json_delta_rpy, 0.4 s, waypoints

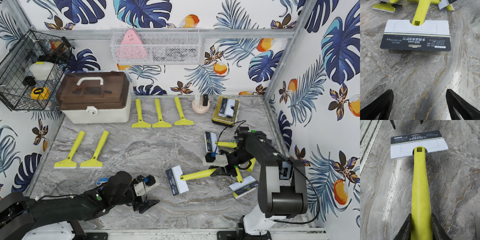R 238 -200 86, -10 67 -74, 99 13 -1, 27. L 168 38 50, 30 -75 -59, -93 -37 1, 77. Camera -128 -61 883, 62 -1 -78, -1 -100 0

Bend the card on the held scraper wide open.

{"right": {"position": {"x": -1.3, "y": 0.2, "z": -37.2}, "rotation": {"roll": -1.7, "pitch": -1.9, "yaw": 2.5}, "grip": 0.00}, "left": {"position": {"x": 0.1, "y": -0.2, "z": 0.2}, "grip": 0.85}}
